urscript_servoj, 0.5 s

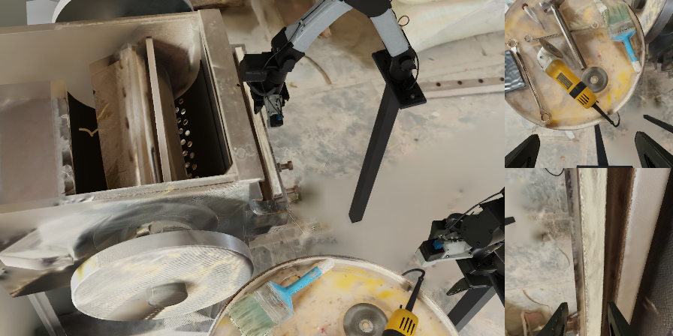R joints -3 118 70 -29 0 -88, 407 -330 -16, 23 -1 -97, 97 -8 23, 39. L joints 14 76 98 -83 5 12, 275 360 322, 50 3 -87, 1 -100 -3, 92. Camera 746 690 1433, -15 -50 -85, -96 29 0
servoj([-0.0524, 2.0611, 1.2232, -0.5033, -0.0005, -1.5394]) # right
rq_move(148) # right
servoj([0.2381, 1.3264, 1.7150, -1.4451, 0.0905, 0.2101]) # left
rq_move(0) # left

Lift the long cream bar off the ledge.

servoj([-0.0465, 2.0904, 1.2419, -0.4820, 0.0018, -1.5600]) # right
